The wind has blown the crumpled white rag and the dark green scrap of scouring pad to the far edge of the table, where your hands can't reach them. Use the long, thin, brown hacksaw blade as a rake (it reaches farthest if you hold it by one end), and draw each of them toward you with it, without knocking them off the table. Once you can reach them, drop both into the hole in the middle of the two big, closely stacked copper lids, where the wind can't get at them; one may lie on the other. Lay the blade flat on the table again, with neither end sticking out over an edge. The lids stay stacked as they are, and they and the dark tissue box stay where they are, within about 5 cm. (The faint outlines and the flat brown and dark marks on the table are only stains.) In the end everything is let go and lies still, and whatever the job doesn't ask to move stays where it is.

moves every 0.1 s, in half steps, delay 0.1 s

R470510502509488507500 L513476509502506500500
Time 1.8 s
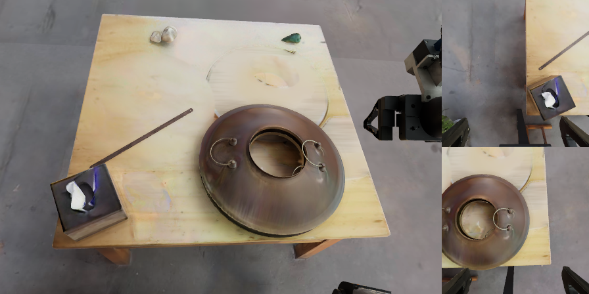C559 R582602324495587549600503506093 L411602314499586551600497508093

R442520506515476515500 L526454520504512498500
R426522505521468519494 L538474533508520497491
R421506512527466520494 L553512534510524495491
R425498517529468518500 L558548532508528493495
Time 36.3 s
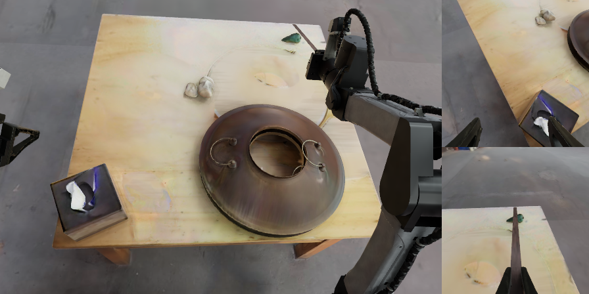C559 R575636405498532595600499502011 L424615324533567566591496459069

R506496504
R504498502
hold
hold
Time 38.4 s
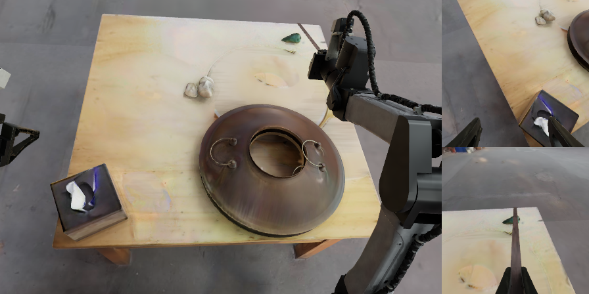C559 R578639406500532595600499500011 L424615324533567566591496459069

R500544500
R496540498
R496538500
R495528490
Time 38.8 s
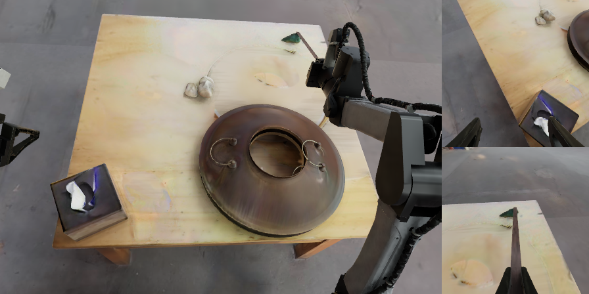C559 R579645406501532595600499500011 L424615324533567566591496459069

R497520482
R495512462498496500490
R496502446494496500490
R494492422492496501490
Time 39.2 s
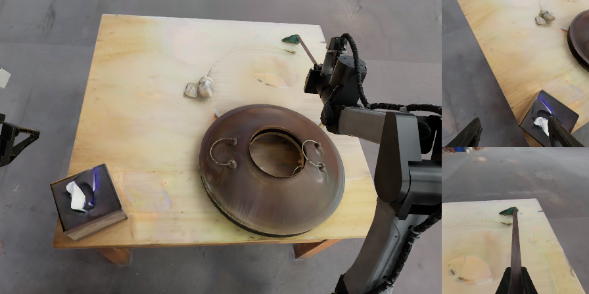C559 R579648403500530595600499500011 L424615324533567566591496459069

R495486408488498501490
R495492402490498501490
R495498404492498501490
R495502404494498500490
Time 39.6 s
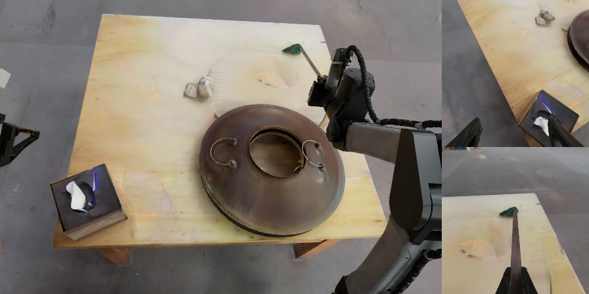C559 R578646387500533595600500500011 L424615324533567566591496459069

R497504406494498500490
R497504406494498500490
R497504406
R495506406
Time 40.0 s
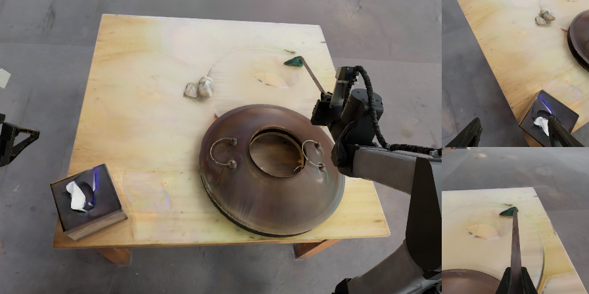C559 R578645374500533594600500500011 L424615324533567566591496459069

R495506406
R496506412
R496506418
R496506422
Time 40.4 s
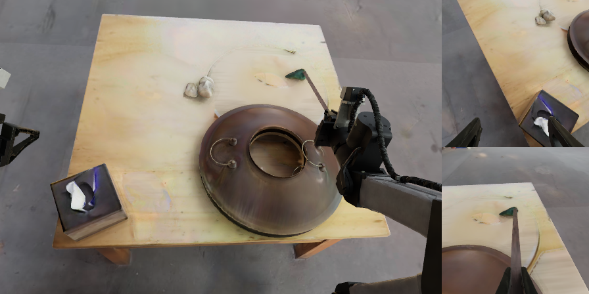C559 R578645361500533594600500500011 L424615324533567566591496459069

R496506422
R496482440
R497458460
R497430482
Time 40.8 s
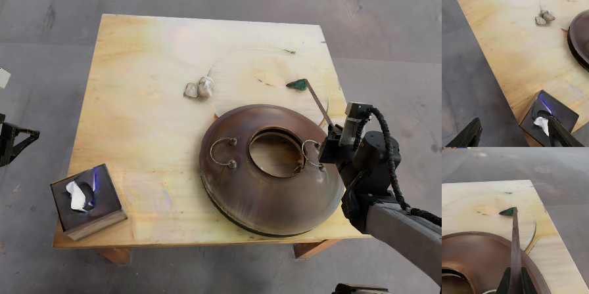C559 R578641351500533594600500500011 L424615324533567566591496459069

R498414496
R496432500
R496468494494496498490
R495504488490496499490
